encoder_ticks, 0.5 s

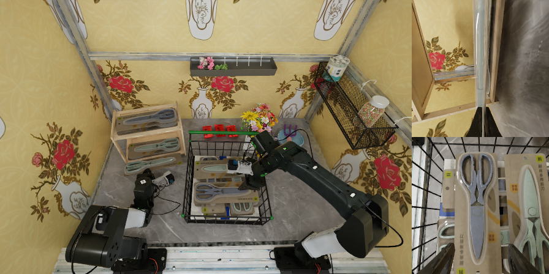R joints 31 84 74 -61 -27 -54, 234 -79 184, 2 54 -84, 100 -2 1, 62. L joints -8 78 8 52 -18 83, 332 317 92, 93 20 -30, -29 -7 -95, 3. Camera -127 57 884, 64 0 -77, -1 -100 0
2406,2999,2893,1349,1742,1434,62,1962,2939,2139,2639,1842,2995,3

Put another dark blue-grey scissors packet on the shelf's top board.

2469,3047,2790,1535,1764,1495,63,2015,3094,2272,2668,1901,3016,0
